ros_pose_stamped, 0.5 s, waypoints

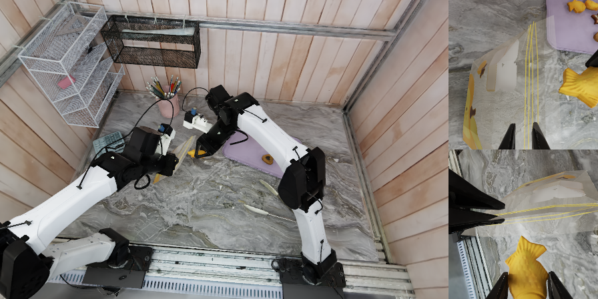R 308 73 189, -17 57 -80, 85 -33 -42, 38. L 281 161 168, 56 -33 -76, -30 -94 19, 15. Camera -113 -22 842, 56 2 -83, 7 -100 2
right_pose: {position: {x: 0.3078, y: 0.0730, z: 0.1888}, orientation: {x: -0.812, y: -0.492, z: -0.077, w: 0.303}}
right_gripper: {position: 0.0378}
left_pose: {position: {x: 0.2808, y: 0.1609, z: 0.1678}, orientation: {x: 0.932, y: -0.113, z: 0.316, w: 0.139}}
left_gripper: {position: 0.0155}

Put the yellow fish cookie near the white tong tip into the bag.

right_pose: {position: {x: 0.3063, y: 0.0647, z: 0.1173}, orientation: {x: -0.757, y: -0.483, z: -0.208, w: 0.388}}
right_gripper: {position: 0.0357}
left_pose: {position: {x: 0.2804, y: 0.1579, z: 0.1239}, orientation: {x: 0.914, y: -0.182, z: 0.362, w: -0.013}}
left_gripper: {position: 0.0004}
